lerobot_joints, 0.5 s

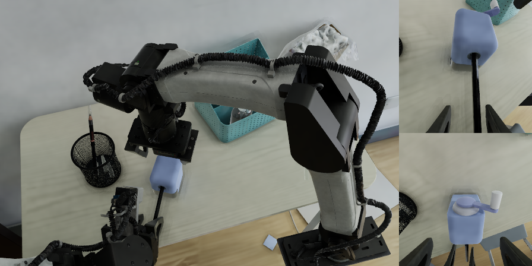R joints 53 114 96 -74 0 78, 228 -15 113, -1 -2 -100, -43 -90 3, 79. L joints -84 81 15 20 -36 -49, 127 41 42, 65 -50 -57, -45 -86 25, 41. Camera -119 1 739, 52 -13 -85, -23 -97 1
{"right_j1.pos": 52.6, "right_j2.pos": 114.0, "right_j3.pos": 96.4, "right_j4.pos": -73.9, "right_j5.pos": 0.2, "right_j6.pos": 78.0, "right_grip.pos": 84, "left_j1.pos": -84.4, "left_j2.pos": 81.2, "left_j3.pos": 15.0, "left_j4.pos": 20.5, "left_j5.pos": -36.2, "left_j6.pos": -48.8, "left_grip.pos": 44}

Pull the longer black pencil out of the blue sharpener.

{"right_j1.pos": 53.3, "right_j2.pos": 113.0, "right_j3.pos": 93.2, "right_j4.pos": -70.3, "right_j5.pos": -0.1, "right_j6.pos": 78.7, "right_grip.pos": 85, "left_j1.pos": -86.6, "left_j2.pos": 79.2, "left_j3.pos": 12.8, "left_j4.pos": 23.5, "left_j5.pos": -37.3, "left_j6.pos": -52.0, "left_grip.pos": 42}
